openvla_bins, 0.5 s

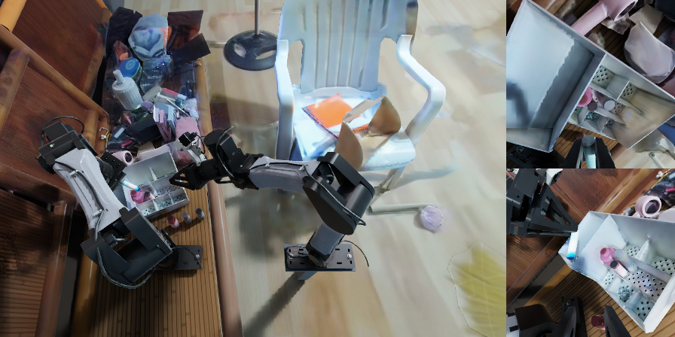R -218 27 757, -93 21 29, 21 -35 91, 27. L -378 35 753, -2 25 97, 55 -81 22, 13. Camera 856, 0 -50 -87

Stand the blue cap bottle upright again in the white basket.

96 126 130 76 132 142 78 110 133 125 123 109 55 28
